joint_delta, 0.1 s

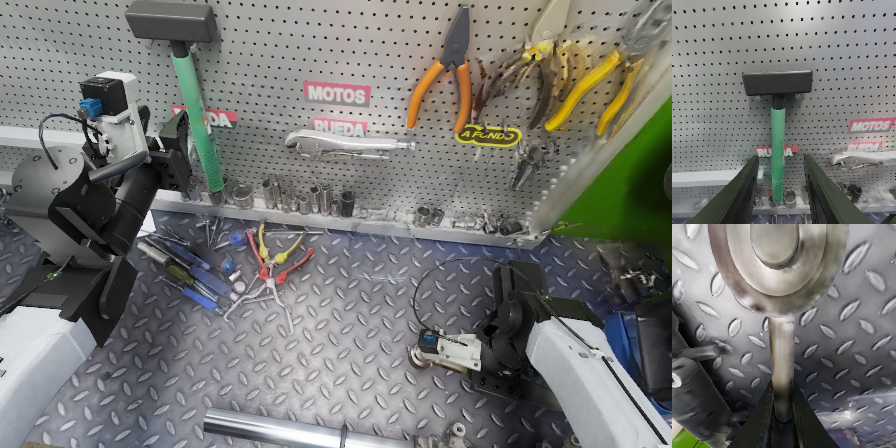R joints -1 102 66 -56 -1 -81, 301 -234 52, -3 2 -100, 99 -17 -4, 16. L joints 3 83 65 19 2 3, 482 248 378, 100 1 2, 1 -100 -5, 48. Camera 131 -21 724, 54 7 -84, 13 -99 0

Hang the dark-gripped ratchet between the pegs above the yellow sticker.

R456424531520425554484 L500500500500500500501
